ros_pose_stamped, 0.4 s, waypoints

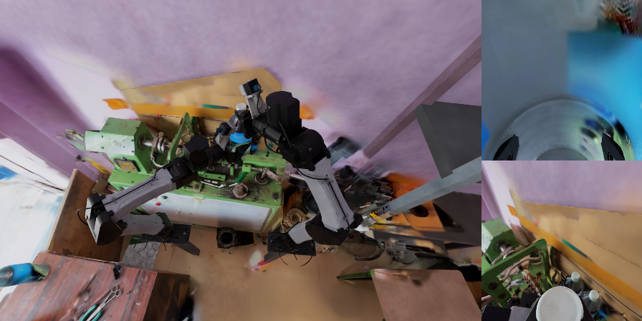R 287 -23 585, 71 63 -33, 67 -75 1, 27. L 287 -27 445, 67 -73 -9, -74 -68 0, 72. Camera -149 -46 1033, 51 2 -86, 8 -100 2
right_pose: {position: {x: 0.2869, y: -0.0233, z: 0.5848}, orientation: {x: -0.761, y: -0.292, z: -0.543, w: 0.204}}
right_gripper: {position: 0.0268}
left_pose: {position: {x: 0.2872, y: -0.0271, z: 0.4453}, orientation: {x: 0.675, y: -0.297, z: 0.618, w: 0.272}}
left_gripper: {position: 0.0722}

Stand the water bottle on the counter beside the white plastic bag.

right_pose: {position: {x: 0.2877, y: -0.0188, z: 0.5927}, orientation: {x: -0.750, y: -0.290, z: -0.554, w: 0.216}}
right_gripper: {position: 0.0618}
left_pose: {position: {x: 0.2866, y: -0.0269, z: 0.4521}, orientation: {x: 0.671, y: -0.294, z: 0.623, w: 0.275}}
left_gripper: {position: 0.0321}
